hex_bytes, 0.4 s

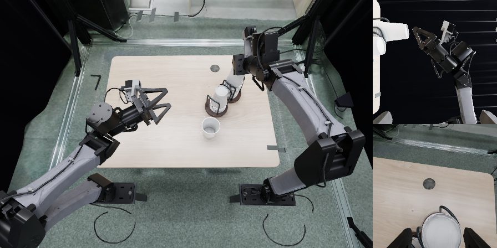R 198 591 502, -13 67 73, 99 0 17, 56. L -73 537 308, 87 -3 49, -2 -100 -4, 92. Camera 837, -1 92 38, 100 1 0

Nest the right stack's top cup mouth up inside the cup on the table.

7EF7F77FD800800800685800800800800800800007
